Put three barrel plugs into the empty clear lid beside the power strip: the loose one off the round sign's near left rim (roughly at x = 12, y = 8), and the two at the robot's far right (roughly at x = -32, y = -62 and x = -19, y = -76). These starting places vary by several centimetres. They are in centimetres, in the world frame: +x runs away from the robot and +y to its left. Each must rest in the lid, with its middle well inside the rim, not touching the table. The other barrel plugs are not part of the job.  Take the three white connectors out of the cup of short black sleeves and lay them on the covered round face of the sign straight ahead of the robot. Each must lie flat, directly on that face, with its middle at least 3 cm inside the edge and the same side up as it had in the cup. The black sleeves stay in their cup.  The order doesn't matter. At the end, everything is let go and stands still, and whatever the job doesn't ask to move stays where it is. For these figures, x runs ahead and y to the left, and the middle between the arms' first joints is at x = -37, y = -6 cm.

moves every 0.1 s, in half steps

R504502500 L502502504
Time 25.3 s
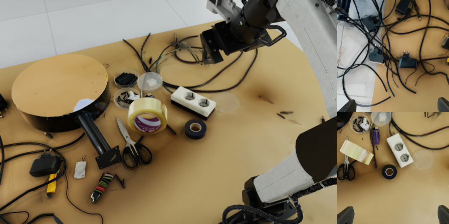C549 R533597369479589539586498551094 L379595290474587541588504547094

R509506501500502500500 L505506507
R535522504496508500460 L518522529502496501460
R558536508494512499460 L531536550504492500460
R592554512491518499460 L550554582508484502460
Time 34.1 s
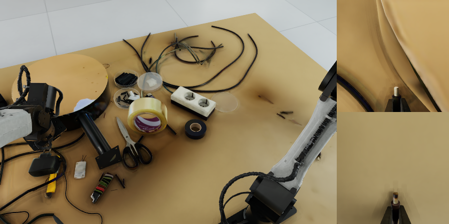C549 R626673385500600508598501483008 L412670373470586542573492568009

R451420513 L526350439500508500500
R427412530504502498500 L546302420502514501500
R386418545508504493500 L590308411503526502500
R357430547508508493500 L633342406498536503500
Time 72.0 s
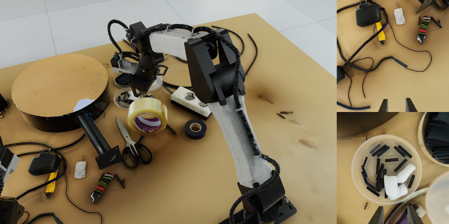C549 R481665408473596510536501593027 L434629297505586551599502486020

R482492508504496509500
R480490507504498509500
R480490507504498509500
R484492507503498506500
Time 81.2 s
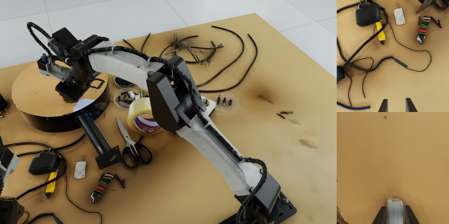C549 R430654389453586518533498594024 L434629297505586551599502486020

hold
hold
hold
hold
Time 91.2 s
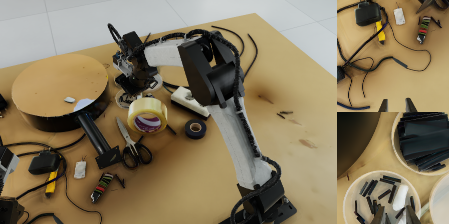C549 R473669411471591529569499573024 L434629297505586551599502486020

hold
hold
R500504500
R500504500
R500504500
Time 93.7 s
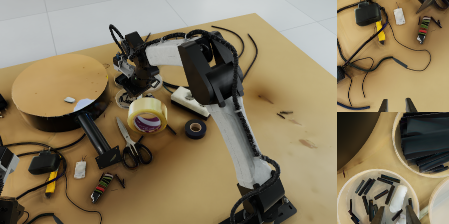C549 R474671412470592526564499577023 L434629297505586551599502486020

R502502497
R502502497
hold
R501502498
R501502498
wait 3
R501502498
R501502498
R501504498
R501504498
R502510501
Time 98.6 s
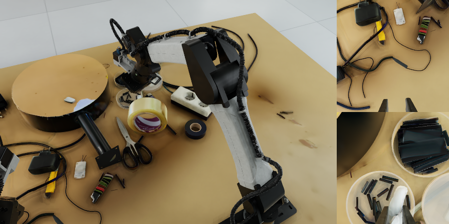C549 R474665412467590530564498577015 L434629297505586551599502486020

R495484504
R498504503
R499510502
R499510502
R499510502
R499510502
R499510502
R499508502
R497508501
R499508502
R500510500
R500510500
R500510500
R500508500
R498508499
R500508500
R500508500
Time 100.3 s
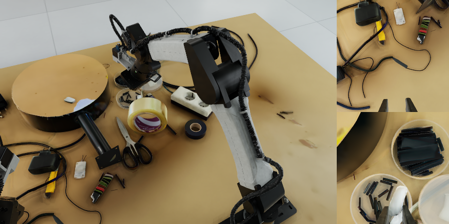C549 R473663413466589531564498577015 L434629297505586551599502486020

R500508500
R500504500
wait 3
R501490498
R501480498
R503442495498500499500
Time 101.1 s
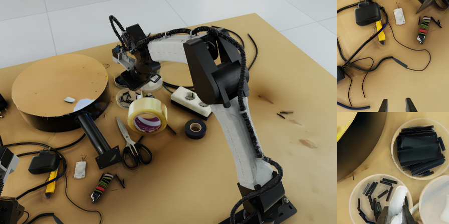C549 R473663413466589531564498577015 L434629297505586551599502486020

R506404490
R507384483495500497500
R512384472491500495500
R498412455491500492500
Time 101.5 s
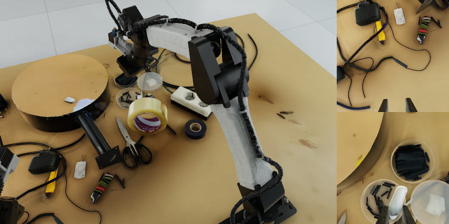C549 R471649415465588532564498577015 L434629297505586551599502486020

R485444443489500491500
R453476417489502491500
R424486403491502492500
R404500403492504493500
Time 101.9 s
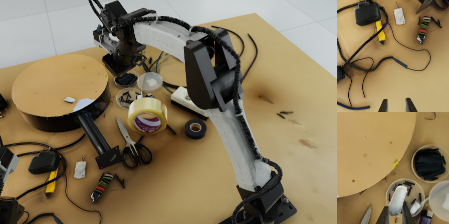C549 R460644405465589529562499579015 L434629297505586551599502486020

R395510410494506494500
R408538431493510492500
R426560448493512489500
R458564473493512489500
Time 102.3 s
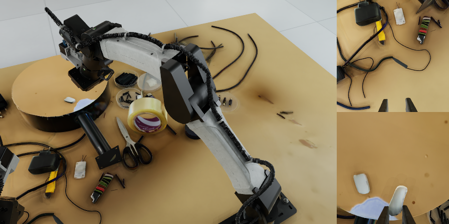C549 R440648393463589527560500580015 L434629297505586551599502486020

R478556490494512490500
R502534504496512491500
R509516508500510493500
R513504501500508493500
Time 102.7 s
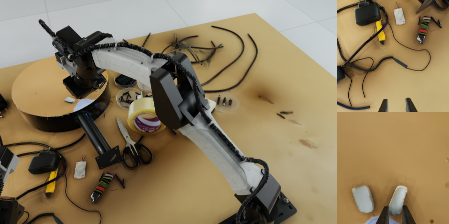C549 R437654393465590527562500578015 L434629297505586551599502486020

R514502499500506493500
R515504497499504495500
R515506497498504492500
R515508497498504492500
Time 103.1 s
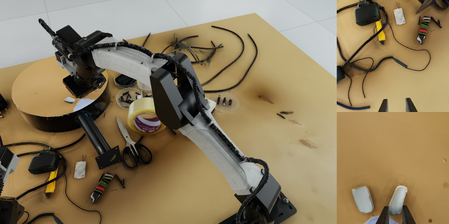C549 R437653393466590528563500578015 L434629297505586551599502486020

R514506496497504494500
R511506497
R508504498
R503502499
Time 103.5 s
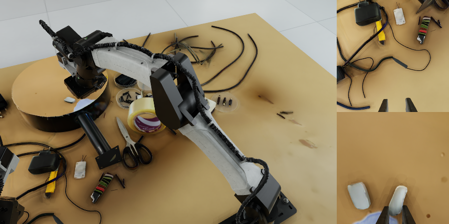C549 R439654393468591527564499577015 L434629297505586551599502486020

hold
hold
hold
hold
hold
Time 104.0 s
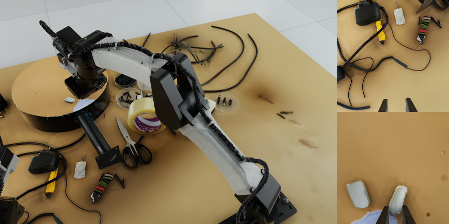C549 R439654393469591527564499577015 L434629297505586551599502486020

R499500502502500501514
R499500502502500501506
R499500502
hold
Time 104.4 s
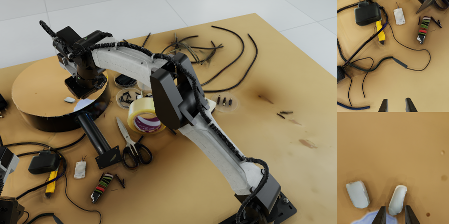C549 R439654393469591527564499577022 L434629297505586551599502486020

hold
hold
hold
R501494498
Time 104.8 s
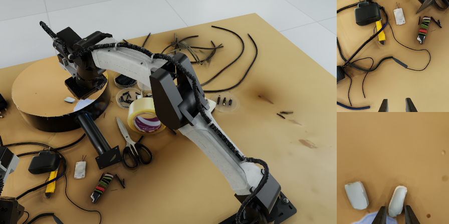C549 R439654393469591527564499577022 L434629297505586551599502486020

R502488497
R511468488
R522448482
R544438488498510496500
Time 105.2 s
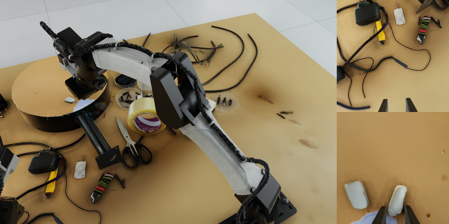C549 R440654392469591527565499576022 L434629297505586551599502486020

R565430496497522494500
R602444520494546487500
R638460545490570481500
R671496564487588474491
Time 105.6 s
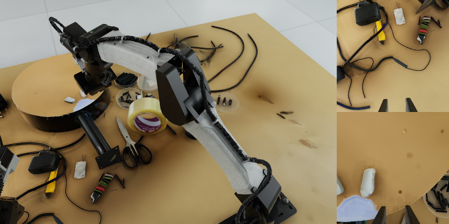C549 R450652396482594529579497561020 L434629297505586551599502486020

R686522570486598469491
R654540557488584472495
R621558538489568475500
R576566509488544481500
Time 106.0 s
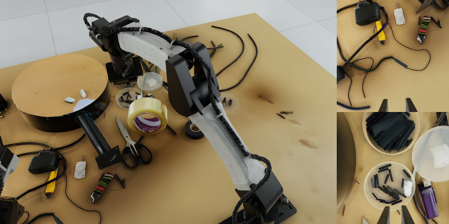C549 R469657408503596529596490525013 L434629297505586551599502486020

R545558494490526485500
R525536484493512489500
R520524486494506490500
R515514490495504493500
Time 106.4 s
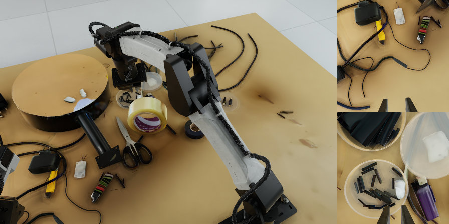C549 R472662407508596525597487518013 L434629297505586551599502486020

R511510493497502494500
R511508493497502494500
R511508493497502494500
R511508493497502494500
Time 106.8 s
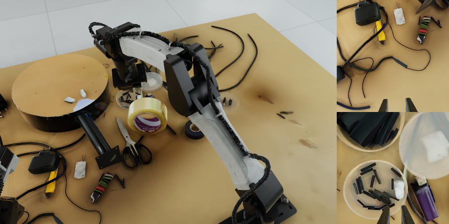C549 R472662407509596526598487517013 L434629297505586551599502486020

R508508493496500495500
R506508494
R506508494
R506506494
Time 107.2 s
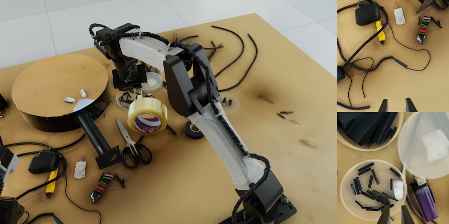C549 R473663407510596525597486517013 L434629297505586551599502486020

R503502495
hold
hold
hold
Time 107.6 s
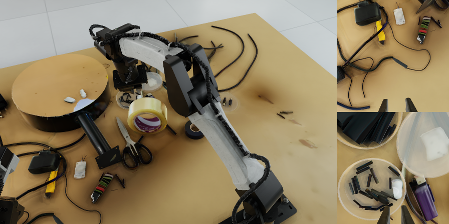C549 R473663407510596524597485517013 L434629297505586551599502486020

hold
R497502501500494500500
R495504504500490500500
R495516509500488500500
R492526514502486501500
R495540516501488503500
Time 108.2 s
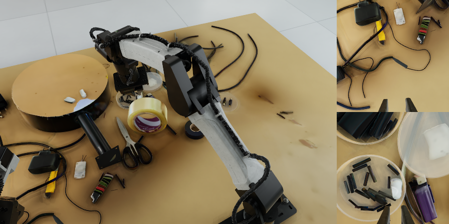C549 R474666406512597523596483522013 L434629297505586551599502486020

R494548518502492504500
R491536520505494507500
R489524524507496508500
R489516524507496508500
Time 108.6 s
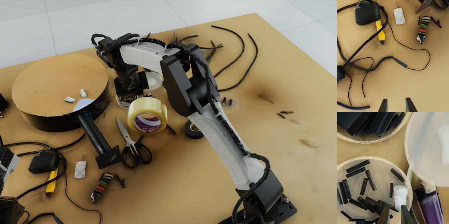C549 R474671406512597523596483524013 L434629297505586551599502486020

R492512518503498506500
R493502517503498506500
R492500518503498506500
R493500517503498506500
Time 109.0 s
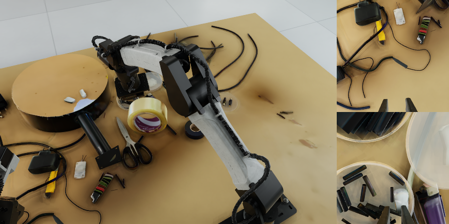C549 R475672406512597523595482524013 L434629297505586551599502486020

R493500517503498506500
R491500516503498506500
R491500511501500505500
R492500507
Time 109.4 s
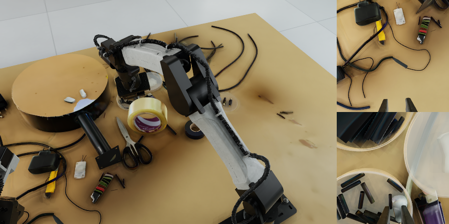C549 R475672408511596524596483524013 L434629297505586551599502486020

R492496502
R493496500
R496496500
R496496500
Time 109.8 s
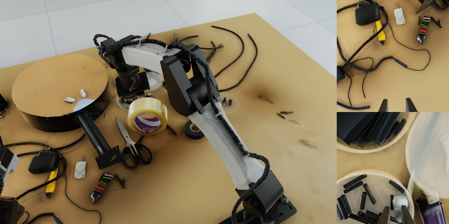C549 R474672408510597524596484524013 L434629297505586551599502486020

R496496500
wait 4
R506498501
R511502504
R512504503
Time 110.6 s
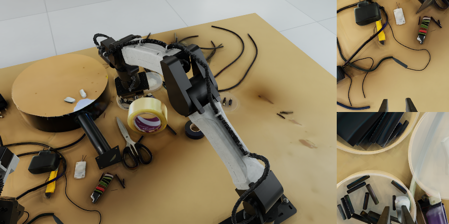C549 R474672408509597524596485524013 L434629297505586551599502486020

R511508502
R512512500
R511514497
R511514497
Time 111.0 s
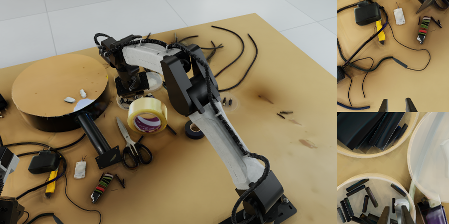C549 R474672409508596525596486524013 L434629297505586551599502486020

R511514497
R511514497
R511514497
R511514497
R510514499
R510512499
R509510501
R509510501
R509508501
R509508501
R509506501
R500500500500500500500
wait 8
R500500500
hold
hold
hold
R500494500
R500492500
R500492500
R500492500
R500492500
R500492500
R500500500
R500500500
hold
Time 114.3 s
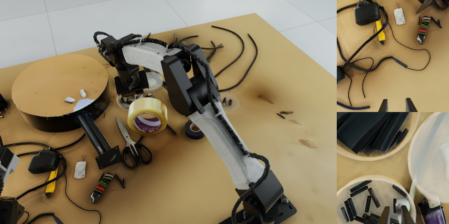C549 R473671410507596526596486524013 L434629297505586551599502486020

hold
R504504498
R503504495
R505504496
R504502498
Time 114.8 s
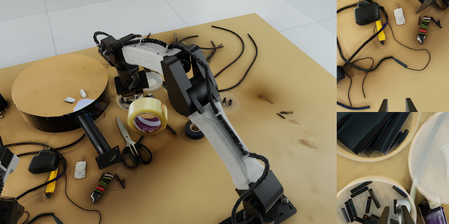C549 R473671410507596526596486524013 L434629297505586551599502486020

hold
hold
hold
R501504498
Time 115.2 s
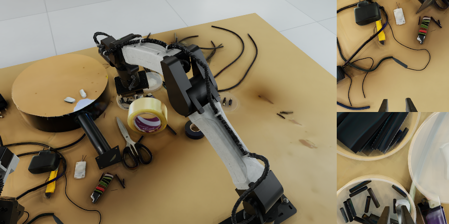C549 R473672409508596525596486524013 L434629297505586551599502486020

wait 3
R500516500
R500520500
R498522496
R495524497
R490524497
R486524496
R483524497
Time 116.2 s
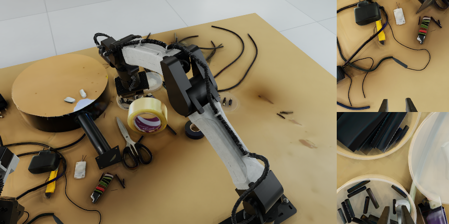C549 R473672409508597525596485524013 L434629297505586551599502486020

R483524497
R480524498
R477522496
R474522497
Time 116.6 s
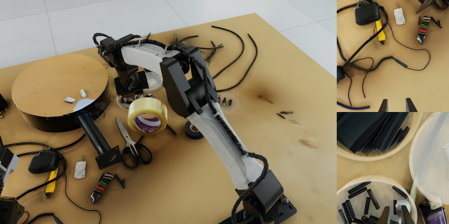C549 R473672410509597525596485524013 L434629297505586551599502486020

R472520493
R470520492
R469520489
R474520489
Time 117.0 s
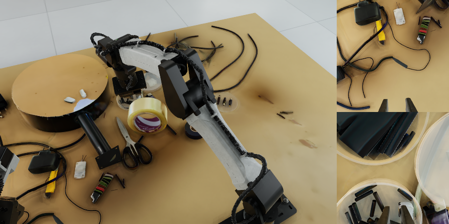C549 R471672410509596526596485524013 L434629297505586551599502486020

R479520488
R484520488
R486520488
R500500500500500500500
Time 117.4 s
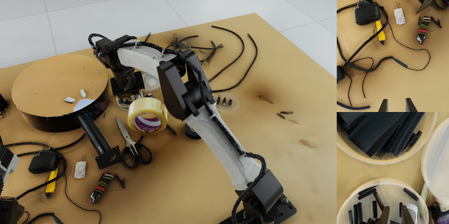C549 R470673409509596526596485524013 L434629297505586551599502486020

R500500500
hold
hold
hold
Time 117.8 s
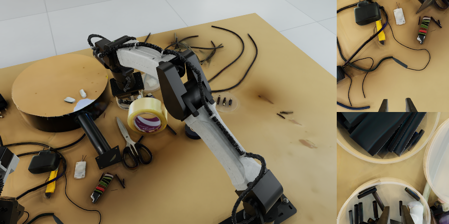C549 R469673409509596526596485524013 L434629297505586551599502486020

R501498503
R501498503
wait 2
R499492502
R498486503503500502500
R498480503
R498476503502500504500
R499476502
R499476502
R499476497
R501476491
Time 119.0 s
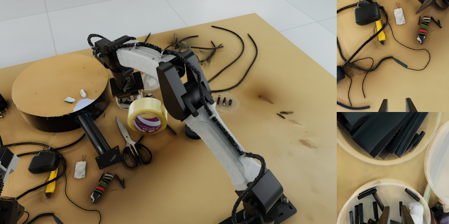C549 R469673410508596526596485524013 L434629297505586551599502486020

R511476488503496502500
R522476485502492501500
R536476493498486499500
R541476501497480498500
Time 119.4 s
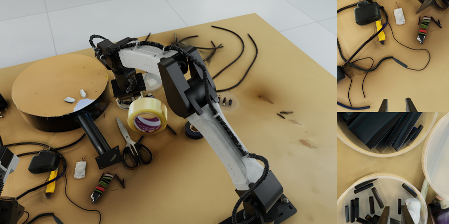C549 R471673408507596527595486528013 L434629297505586551599502486020

R536476505497482498500
R535476504498488499500
R529476503499492497500
R528476504
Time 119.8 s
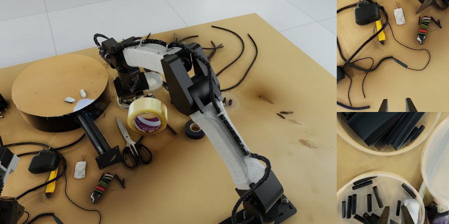C549 R473673408504597525593487534013 L434629297505586551599502486020

R529478503
R529480503
R529484503
R529486503
R529486503
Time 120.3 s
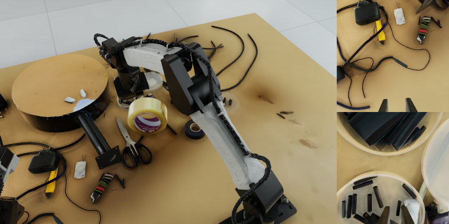C549 R473673408504597525593487535013 L434629297505586551599502486020

R529486503
R529486503
R530486501
R530488501
R530488501
R530486501
R530486501
R530488501
R530488501
R515482502503500499500
R502476501503500502500
R495458504506500506500
R492442507509500508500
R493442508509500508500
R493442508509500508500
R495442509509500508500
R493442508509500508500
R493442508509500508500
R493442508509500508500
R495442509509500508500
R495446509508500507500
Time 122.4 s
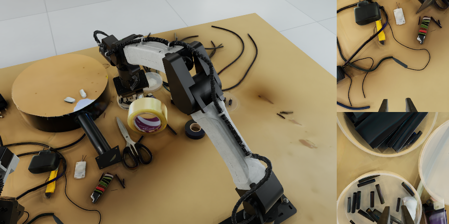C549 R472669409502596527593489535013 L434629297505586551599502486020

R497462505507500504500
R499484502
R503504499
R505512499
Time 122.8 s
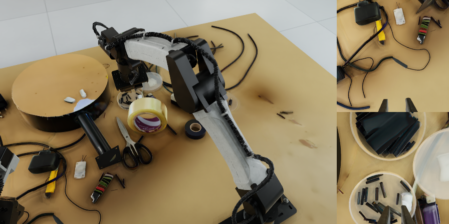C549 R471665410499595530593490534013 L434629297505586551599502486020

R505512499
R504512498
R504512498
R504510498
R505510499
R505510499
R505510499
R504510498
R504510498
R503510499
R503508499
R501506498
R501506498
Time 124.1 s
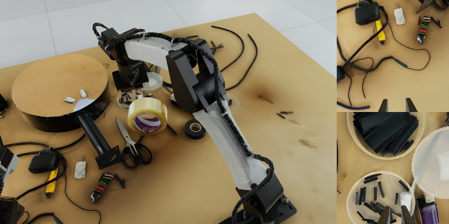C549 R472665410500595530593489534013 L434629297505586551599502486020

R500506500
R500504500
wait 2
R509504501497500498500
R518504501494498494500
R526508499492498491500
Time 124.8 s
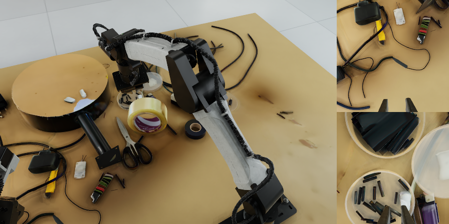C549 R472665409501596529593488534013 L434629297505586551599502486020

R531512502490498490500
R527522506493498492500
R518530508
R509534508
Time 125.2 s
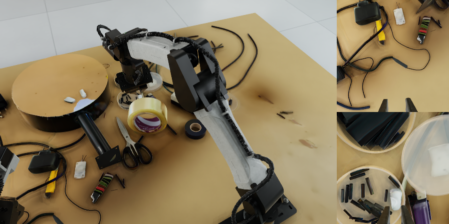C549 R476666409505596526593486535013 L434629297505586551599502486020

R508540502
R503532506
R501526510
R498520511
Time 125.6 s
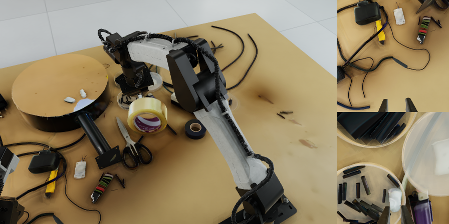C549 R477669408506597525592486535013 L434629297505586551599502486020

R498518511
R499518509
R499518509
R500516507
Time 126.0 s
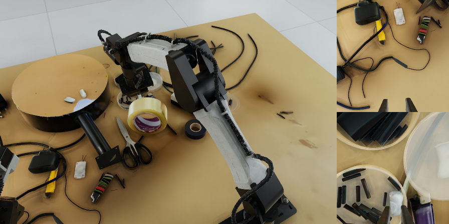C549 R476670409505597525592486536013 L434629297505586551599502486020

R501510505
R502504504
R503502502
hold
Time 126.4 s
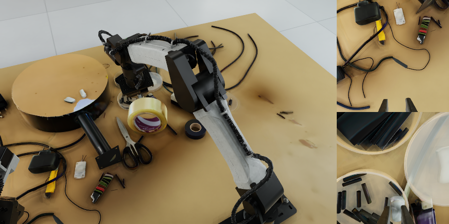C549 R476671409505597526592486536013 L434629297505586551599502486020

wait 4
R501502498
hold
hold
hold
R501516498
R501518498
R500518500
